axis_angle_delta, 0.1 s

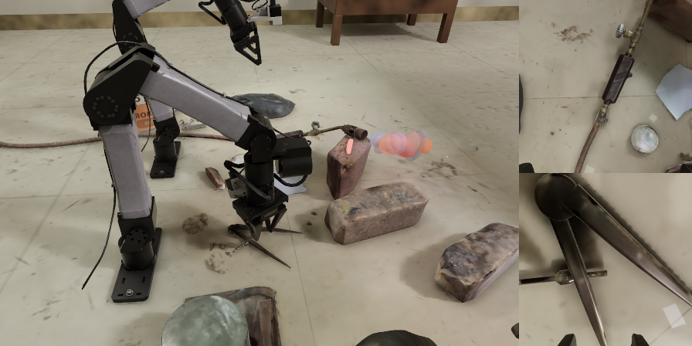R 266 -178 49, 4 1 -100, 83 56 4, 37. L 283 252 307, 48 1 -87, -2 -100 -2, 92. Camera 219 -777 606, 6 83 -56, 100 -7 0

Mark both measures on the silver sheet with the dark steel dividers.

right position: -1.0 0.0 -1.4; rotation: -0.32 0.81 0.50 2.9; gripper: 3.6
